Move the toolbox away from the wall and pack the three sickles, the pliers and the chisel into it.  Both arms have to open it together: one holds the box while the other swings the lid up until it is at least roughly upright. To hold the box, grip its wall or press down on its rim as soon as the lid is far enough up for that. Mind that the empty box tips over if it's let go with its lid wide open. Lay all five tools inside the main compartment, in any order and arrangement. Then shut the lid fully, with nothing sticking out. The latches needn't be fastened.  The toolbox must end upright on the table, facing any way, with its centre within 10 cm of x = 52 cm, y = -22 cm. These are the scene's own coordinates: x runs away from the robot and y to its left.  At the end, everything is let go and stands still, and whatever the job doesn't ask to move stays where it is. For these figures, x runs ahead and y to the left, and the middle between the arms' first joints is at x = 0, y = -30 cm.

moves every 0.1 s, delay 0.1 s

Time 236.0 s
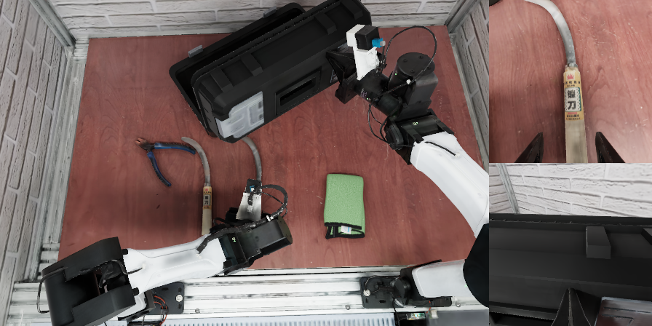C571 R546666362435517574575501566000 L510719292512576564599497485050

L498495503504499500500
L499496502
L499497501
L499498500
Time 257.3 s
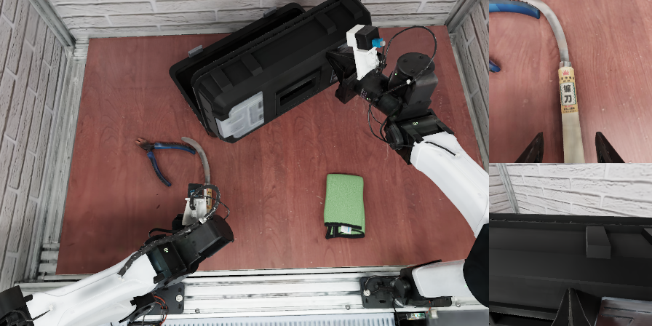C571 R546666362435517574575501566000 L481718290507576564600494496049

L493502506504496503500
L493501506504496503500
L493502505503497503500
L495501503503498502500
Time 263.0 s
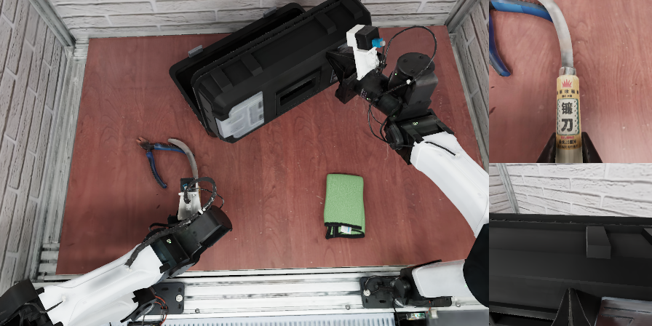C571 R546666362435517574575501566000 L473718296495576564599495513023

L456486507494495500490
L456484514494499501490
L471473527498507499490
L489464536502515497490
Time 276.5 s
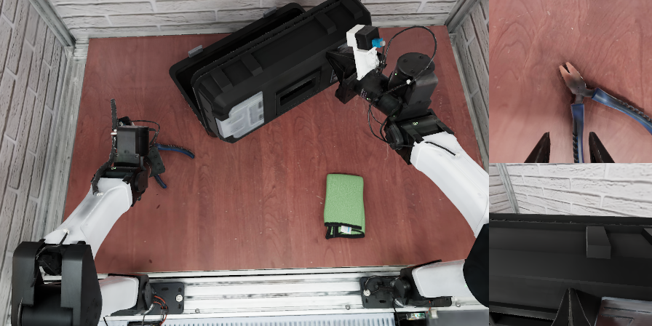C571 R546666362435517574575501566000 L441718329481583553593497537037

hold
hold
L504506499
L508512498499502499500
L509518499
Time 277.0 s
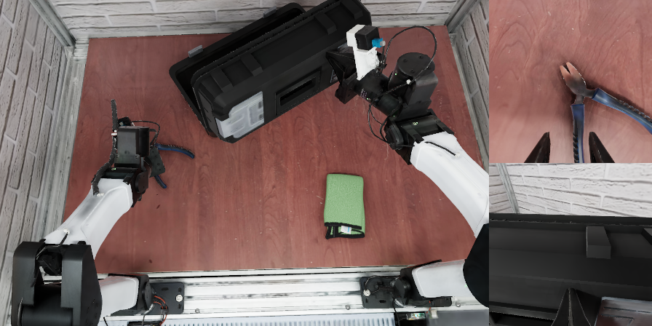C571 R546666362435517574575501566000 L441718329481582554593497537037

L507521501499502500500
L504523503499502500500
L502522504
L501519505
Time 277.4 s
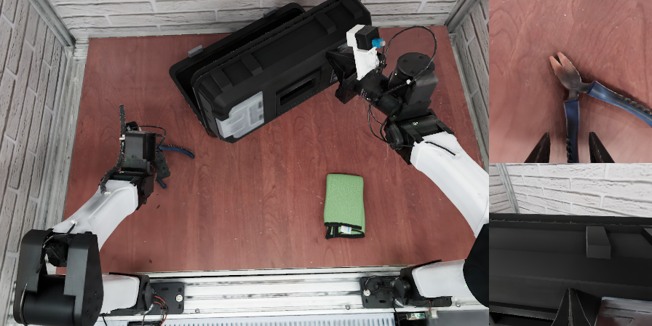C571 R546666362435517574575501566000 L443724329482583553594497535037

L501518505
L501517504
L501516503
L501512502
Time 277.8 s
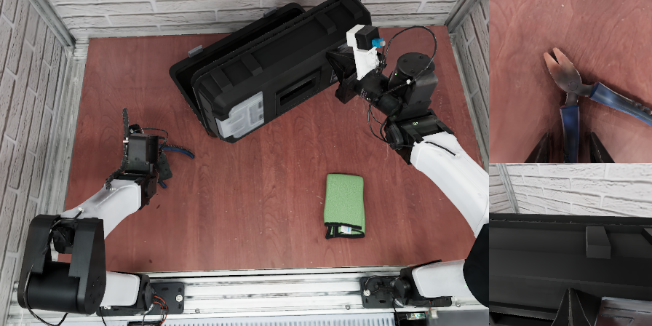C571 R546666362435517574575501566000 L443729330482582554593497535037

L500508501
L500509498498502500462
L500509497497502500462
L500509496497502500485
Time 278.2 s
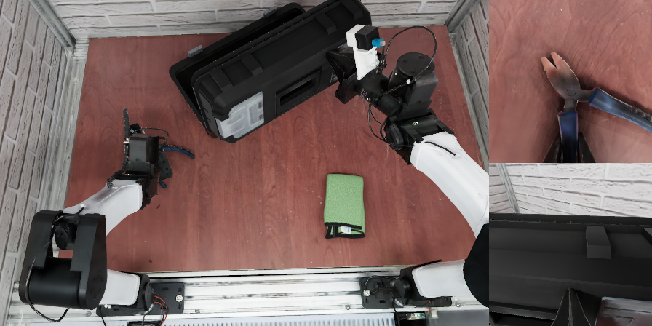C571 R546666362435517574575501566000 L443728331482581556593496535013

L501509496496502500487
L501509496496502500487
L501508496496502500487
L501503494496501499490
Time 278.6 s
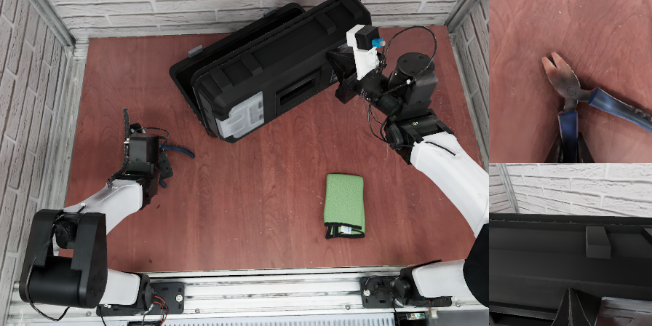C571 R546666362435517574575501566000 L443728332482580557594496535013

L501498493495501499490
L500477497496505500490
L498456500496508501490
L497458502497508501490
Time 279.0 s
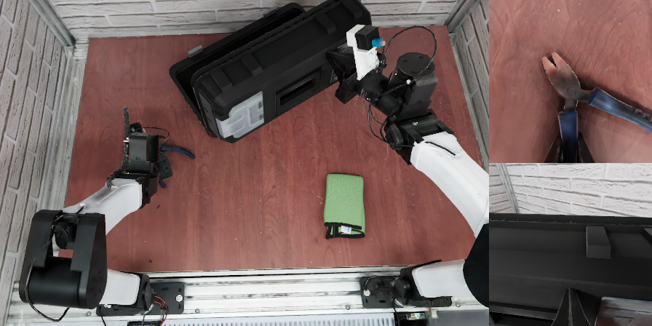C571 R546666362435517574575501566000 L443727329484584552595498531013

L498464507502505500490
L500478507503503499490
L501486504
L500484508504500499490
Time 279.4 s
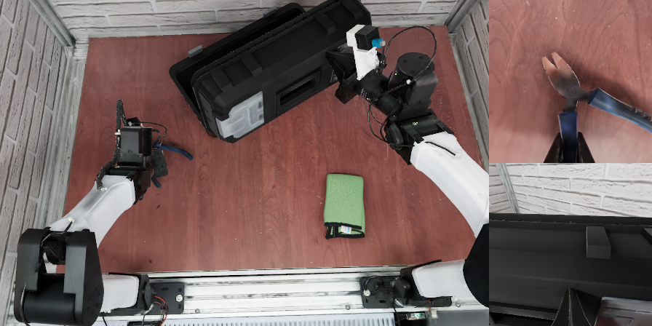C571 R546666362435517574575501566000 L443722329486585550596500527013

L500482510506500499490
L500482512506499499490
L500483512506499499490
L500489509504500500490
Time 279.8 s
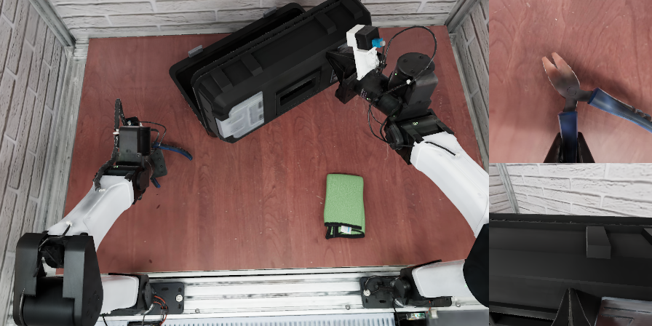C571 R546666362435517574575501566000 L443719330486584553596498527013

L500496503
hold
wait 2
L496489508501507501490
L493477515501515502490
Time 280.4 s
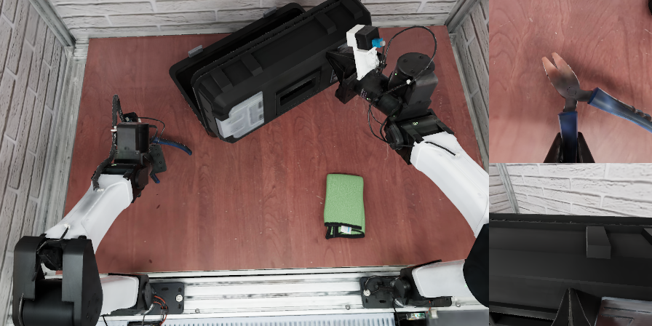C571 R546666362435517574575501566000 L443718331487583554597498526013

L491466524502521503490
L493462529503525503490
L497458531503527504490
L500457530501528504490
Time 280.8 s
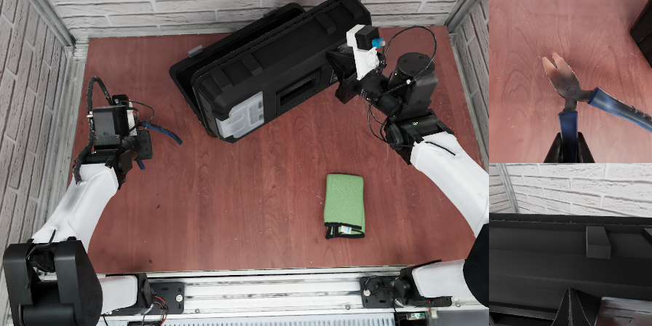C571 R546666362435517574575501566000 L437704340493579561600501509013

L506464528500526504490
L509472525500524504490
L515482522500525504490
L517487524500526504490
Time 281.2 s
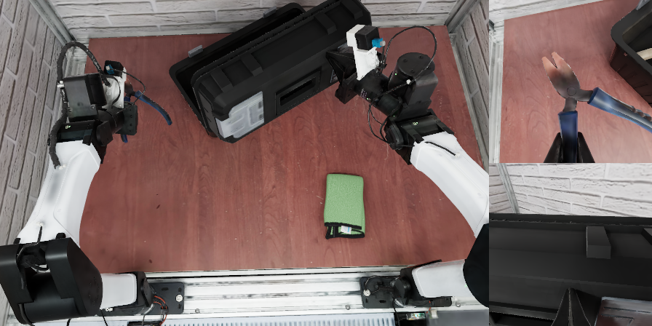C571 R546666362435517574575501566000 L437689349502575567599508488013

L518486529503526504490
L519485533505526503490
L521477540509523499490
L522471546512520496490
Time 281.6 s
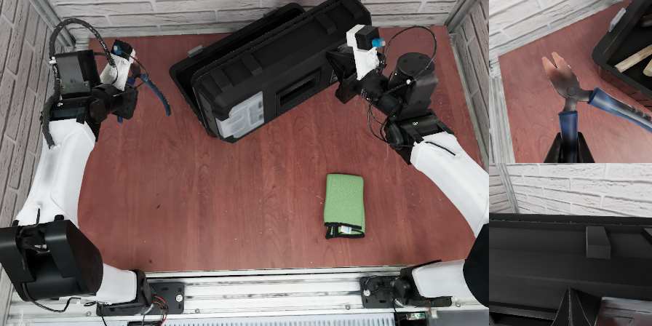C571 R546666362435517574575501566000 L440682358514571569593514467013

L522464550514514491490
L522460551515509488490
L525458553516506485490
L528457555517505483490
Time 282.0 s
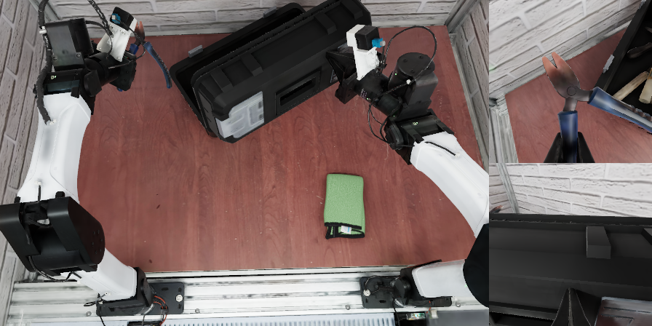C571 R546666362435517574575501566000 L442669372524559577591515460013

L535468550515508485490
L543479543513512489490
L547488536511515492490
L549500527508520497490
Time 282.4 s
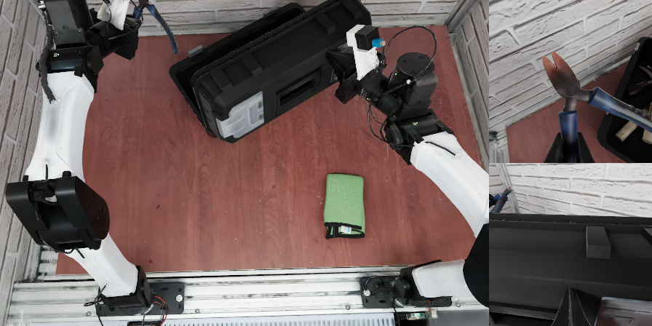C571 R546666362435517574575501566000 L450661385534546582589513456013

L549509520507524502490
L548518512505526507490
L549525506504528510490
L549532500502529512490
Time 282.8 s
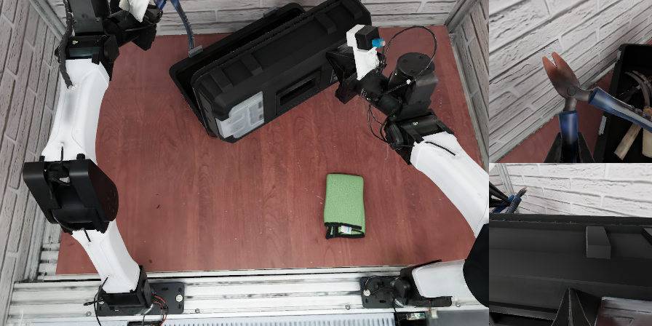C571 R546666362435517574575501566000 L460664389547544576578520441013

L547537496500529513490
L545542494499529514490
L544545491498529514490
L543547489498529513490
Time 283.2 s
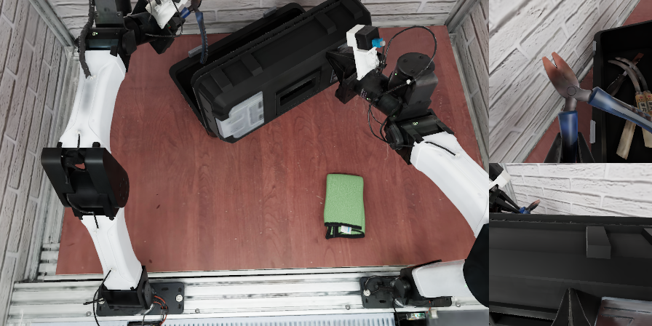C571 R546666362435517574575501566000 L469673389556552564557532424013

L542549487497529513490
L540551485497529513490
L539552484496528512490
L538554482496527511490
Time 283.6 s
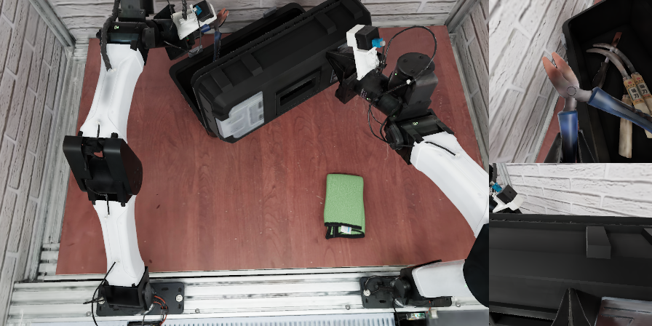C571 R546666362435517574575501566000 L477684387561561551532540414013

L536554481495526511490
L534556481495525510490
L531556482495523509490
L524549482494518507490
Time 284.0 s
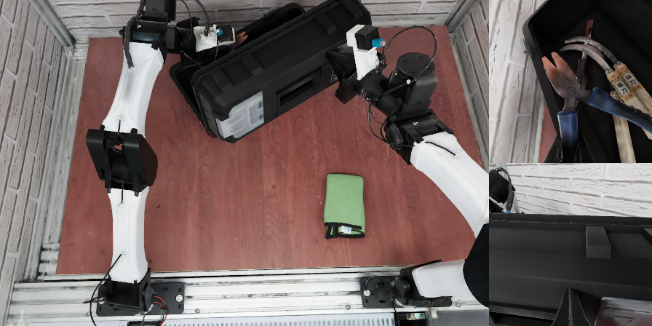C571 R546666362435517574575501566000 L484697385562569537507543410013

L520547483494514506490
L516542485494512505490
L515539487495510504490
L514539488494509503490
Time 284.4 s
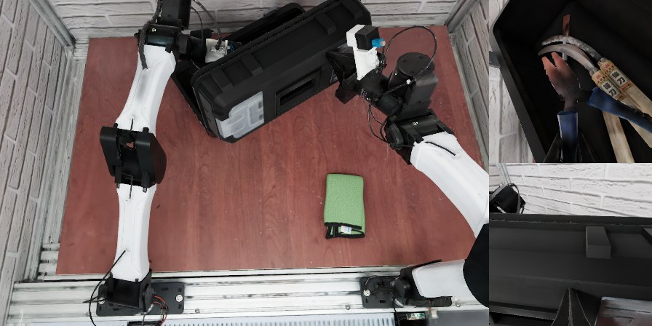C571 R546666362435517574575501566000 L487704384561573531494543410013

L512538488493507502490
L511536488493505501490
L510532489493504500490
L510530489493504499490
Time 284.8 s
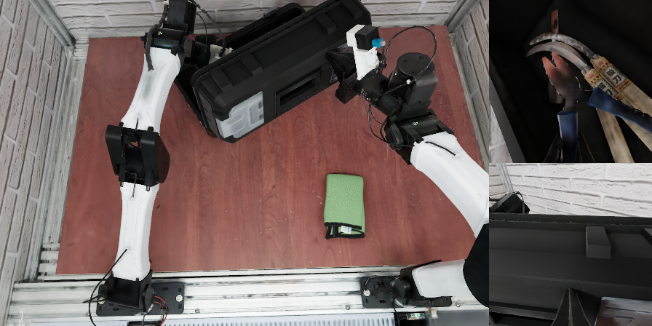C571 R546666362435517574575501566000 L487710383560575527489541410013

L511525491495504499490
L511527491494503499490
L511529490494503499490
L511526489494503499490
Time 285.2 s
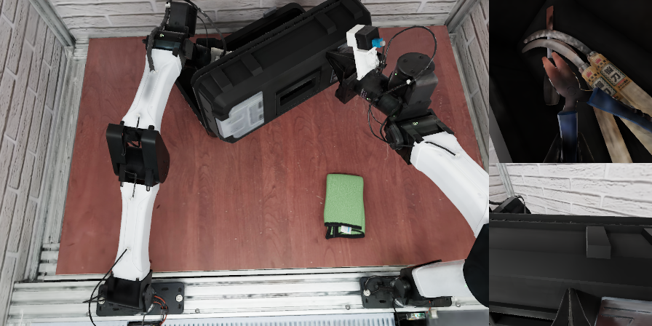C571 R546666362435517574575501566000 L487712383560575527488542410013

L510524489494503499490
L510517491495503499517
L510513492495503498517
L510513491495503498514
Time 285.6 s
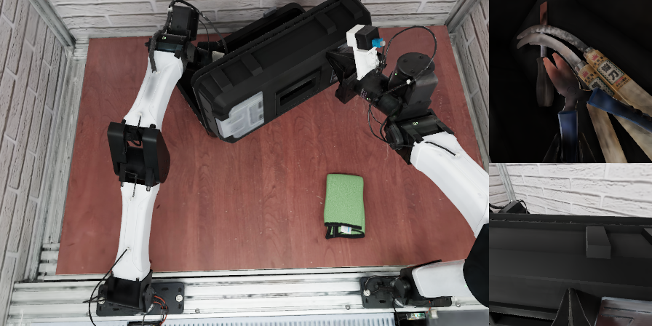C571 R546666362435517574575501566000 L487714383560575527488542410029

L509517490494502498500
L508522488492502499500
L506521489493502499500
L503516492494501500500
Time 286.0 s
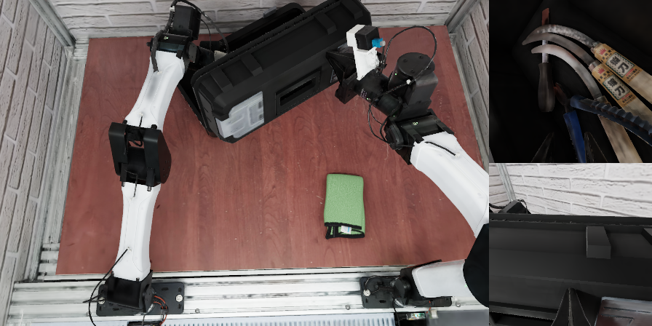C571 R546666362435517574575501566000 L490715382561575525487541410029

L500511494496500500500
L498506496497500500500
L499502498
L499497500
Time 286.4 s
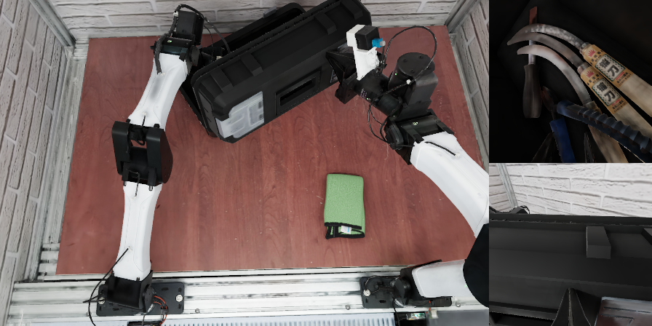C571 R546666362435517574575501566000 L490718380562576521486537408029

L499497501
L499497502
L499497502
L499497502
L499497502
L499498502
hold
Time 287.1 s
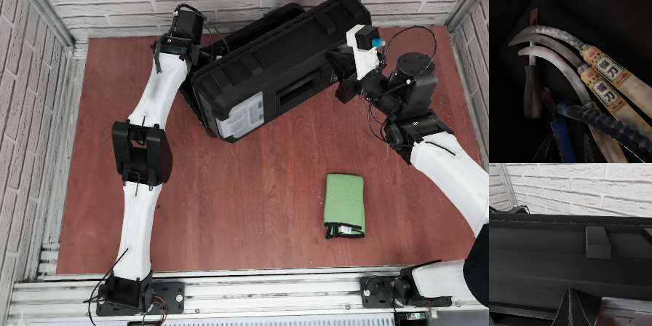C571 R546666362435517574575501566000 L490717380562576522486537408029

hold
hold
L499502499
L500502499
L500502499
L500502499
L499502500
L499502500
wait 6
L494479502502498497500
L487457505503495493500
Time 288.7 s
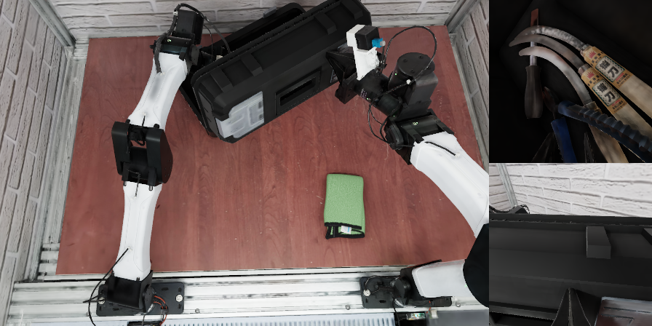C571 R546666362435517574575501566000 L490718380562576521486537408029

L486436514506491487500
L485413524510488481500
L491418521511491484540
L497418522513491484540
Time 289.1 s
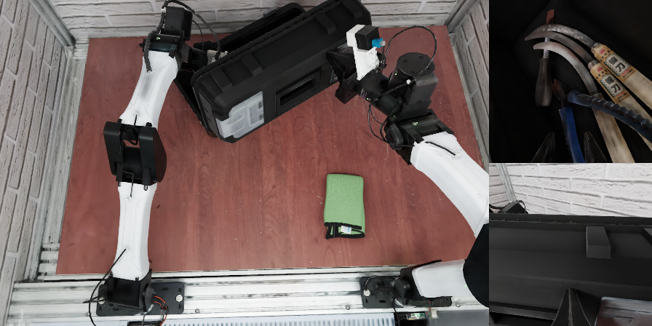C571 R546666362435517574575501566000 L485709384567569528499538407048

L500422521513491484540
L500422523513490483526
L499420524514489482516
L495418525515488482500
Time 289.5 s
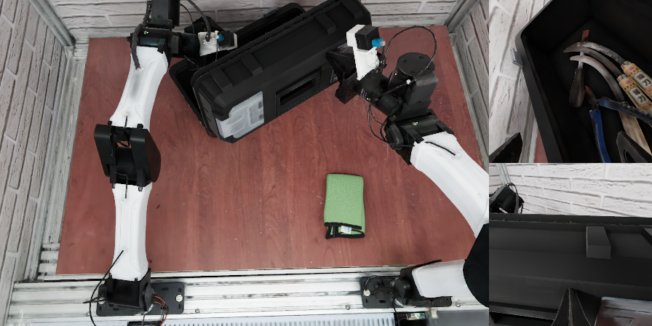C571 R546666362435517574575501566000 L487698390573557538513543411093

L494431518513490486500
L493428518514490486500
L492424518514489486500
L490418520516487484500
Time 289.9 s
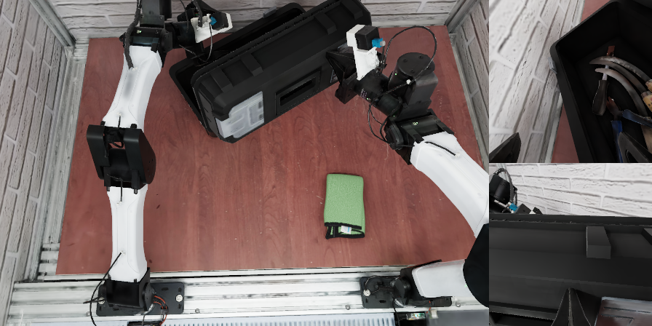C571 R546666362435517574575501566000 L486689396574546549527546415093

L491427514514490488500
L482418509516487488500
L485428506514489492500
L477418504516485491500
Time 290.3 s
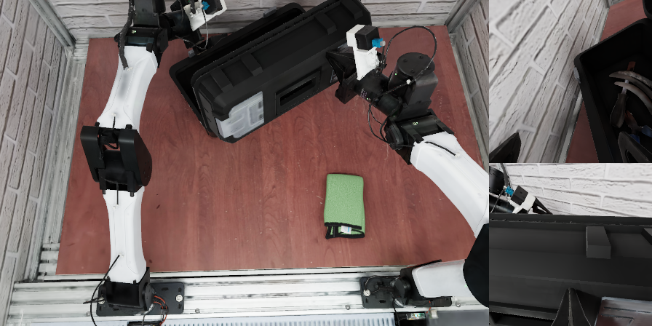C571 R546666362435517574575501566000 L484679398574536557539546420093

L481426505515488494500
L470427491514486498500
L461426478514485502500
L465436479512487503500
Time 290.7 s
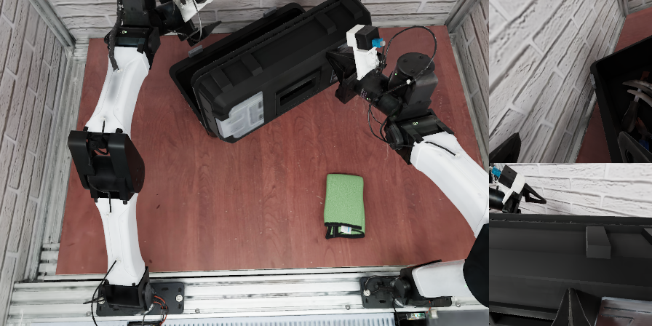C571 R546666362435517574575501566000 L480670396569532565548548426093

L467435478514488505500
L470445476513490508500
L469461468509490510500
L467465464508491513500
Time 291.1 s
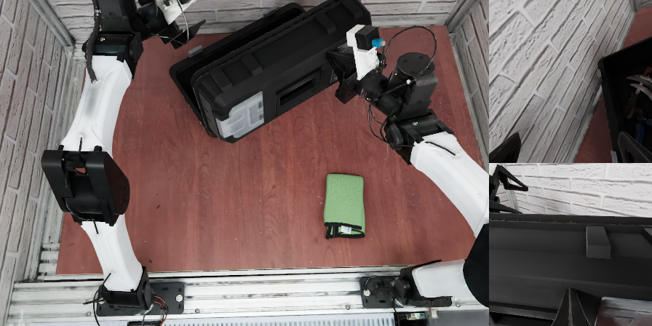C571 R546666362435517574575501566000 L472660388562532572551553432093

L467466460508491514500
L468467459508492515500
L471471457507493515500
L472475457507493515500
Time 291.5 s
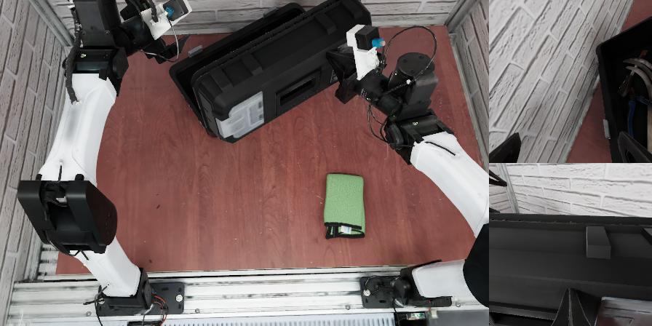C571 R546666362435517574575501566000 L465657376555538575547560435093

L473480456506493515500
L476482454506493515500
L478483454507493515500
L479484454507493515500
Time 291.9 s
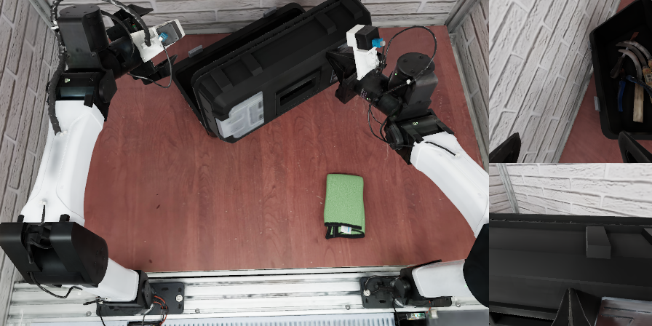C571 R546666362435517574575501566000 L460657362547544576541566437093

L483484454508493514500
L487485454509493513500
L490487454510493513500
L497488455511493511500
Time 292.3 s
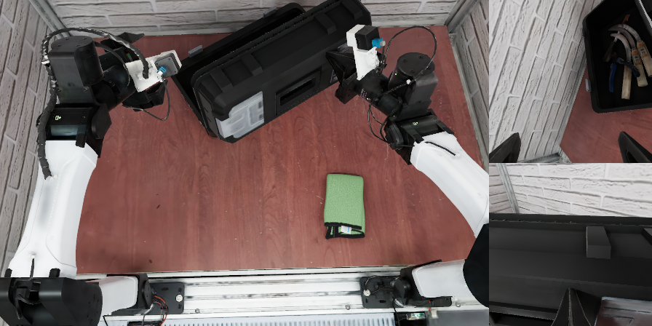C571 R546666362435517574575501566000 L457658347539547579536572440093

L502487457513493510500
L503486459514493509500
L506484463516492507500
L508483465517492506500
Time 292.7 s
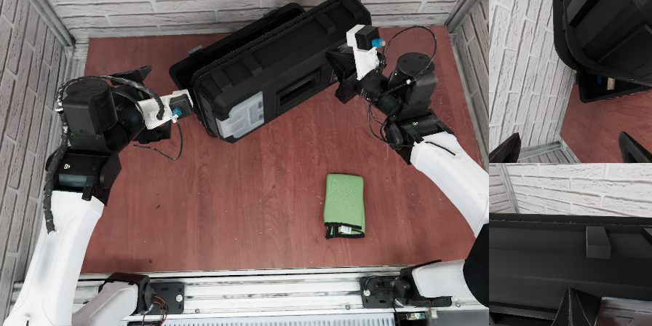C571 R546666362435517574575501566000 L462661332534546582530577444093

L510484467518491505500
L511484470518490503500
L512484473518489501500
L512484475518489500500
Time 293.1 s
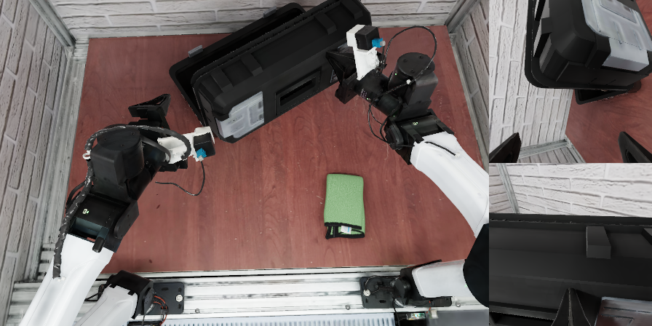C571 R546666362435517574575501566000 L471665319533540585523584451093

L513485478518488499500
L514485481518488498500
L514484483518487497500
L515485487517487497500
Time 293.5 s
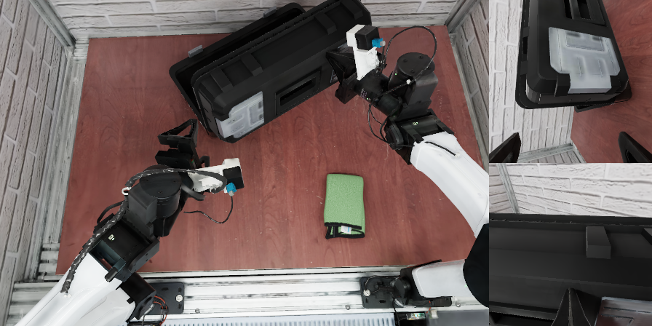C571 R546666362435517574575501566000 L482670310533534588516590459093

L517486491516487497500
L518488494515487497500
L521493499513487498500
L522495503513487499500
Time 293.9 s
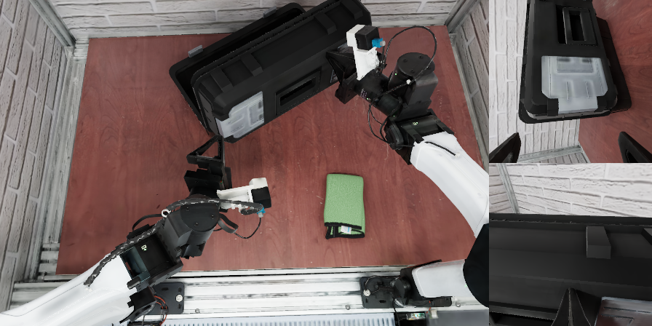C571 R546666362435517574575501566000 L494675306530528591510594468093

L523494506512487498500
L522493512513487497500
L522492516513487496500
L523491520513487495500
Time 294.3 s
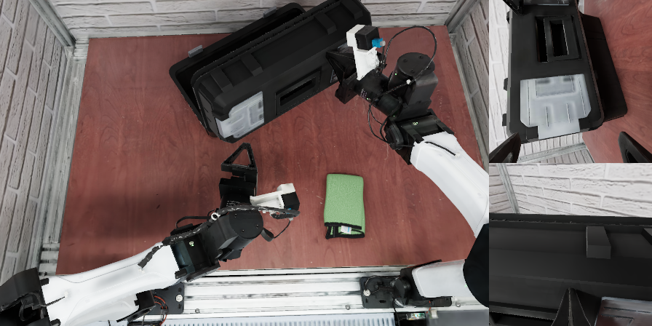C571 R546666362435517574575501566000 L503685309521527594502596472093

L524487523513487494500
L525483527514487492500
L524483529514487492500
L522486531513487492500
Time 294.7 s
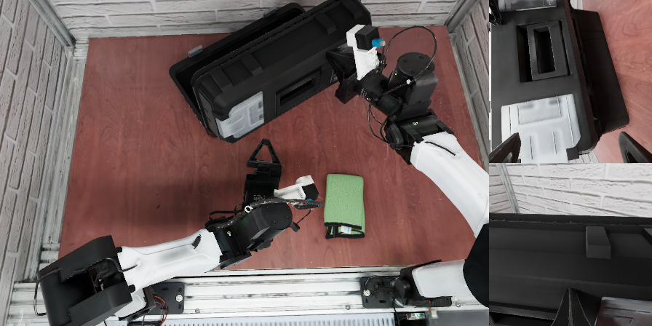C571 R546666362435517574575501566000 L513693316514521597497598479093

L519487533513486492500
L516488535513485492500
L514489536512485492500
L511488534512486493500
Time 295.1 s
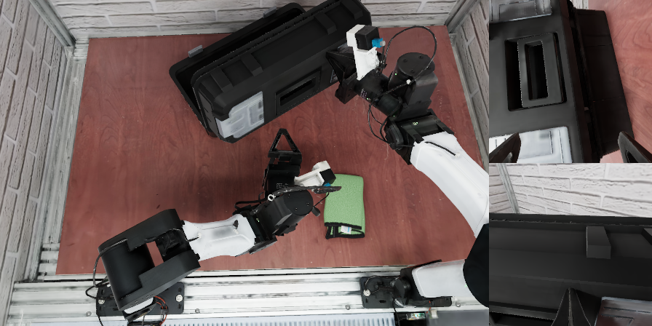C571 R546666362435517574575501566000 L522699327506515599497599486093

L508486530511487493500
L505485525510488493500
L503485520508489493500
L499483513507491493500
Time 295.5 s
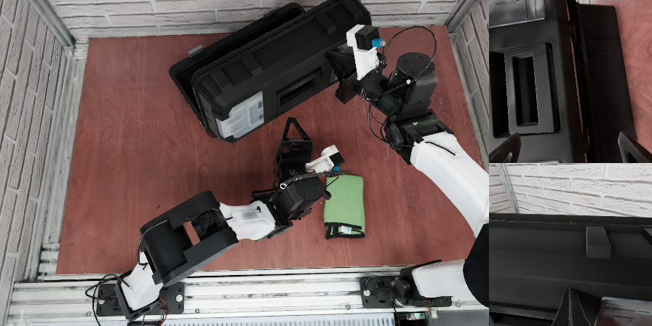C571 R546666362435517574575501566000 L526702335499509600498600491093

L496483512506492494500
L495484512506493494500
L496485513505493494500
L497487513505493494500
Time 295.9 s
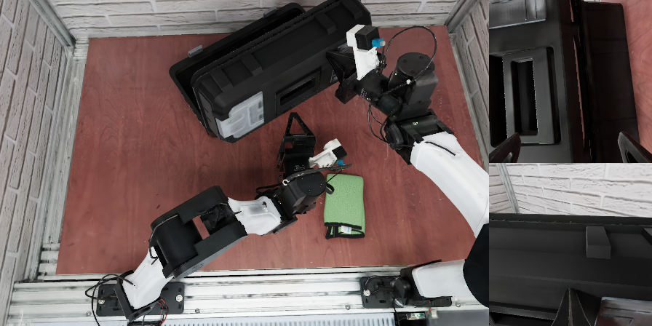C571 R546666362435517574575501566000 L527702338496506600498600494093

L497487512504493494500
L498487511505493494500
L496487511504493495500
L495487509504494495500
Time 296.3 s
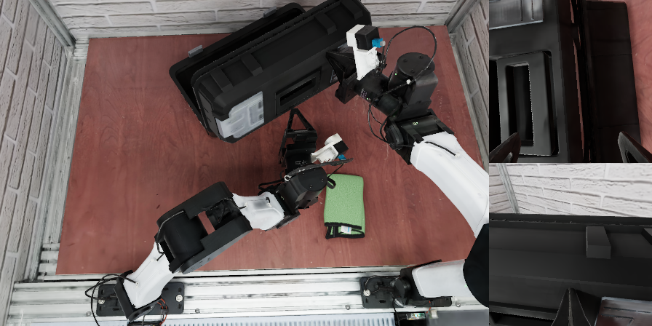C571 R546666362435517574575501566000 L528703341495505600498600495093

L494486506504494495500
L494485504504495494500
L495485504504495494500
L495485503503495494500
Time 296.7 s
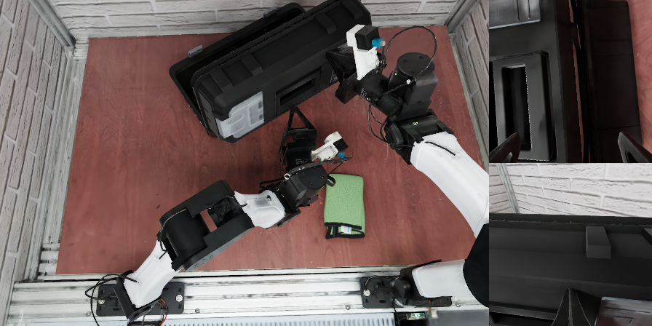C571 R546666362435517574575501566000 L528703342494505600498600495093

L495486503503495495500
L495488503503496495500
L496491502502497496500
L497494501501498498500
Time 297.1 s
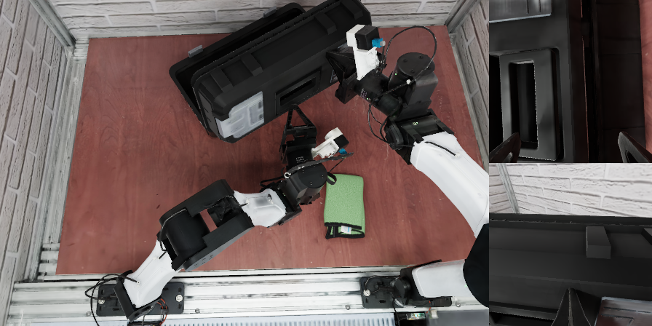C571 R546666362435517574575501566000 L527700343491502600502600498093

L499496500
L500497500
L501498500
L501498500
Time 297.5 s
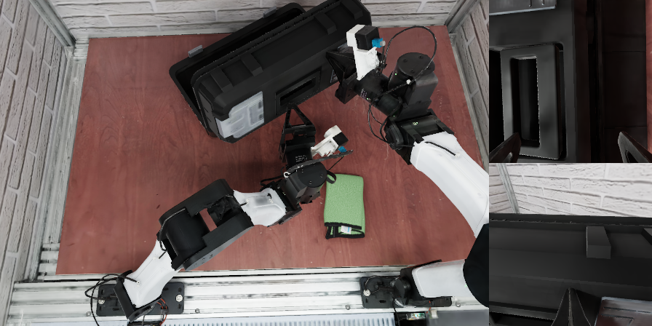C571 R546666362435517574575501566000 L527700343490502599503600498093

L501498500
L501498499
L501498500
hold
L501498500
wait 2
L496497510
L492496518
L492496518
L494497519
L500498515
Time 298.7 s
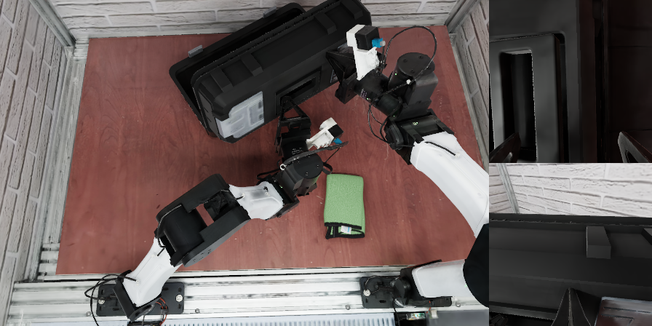C571 R546666362435517574575501566000 L523699349487502599502600498093

L502499515
L502501513
L501505509
L502507508
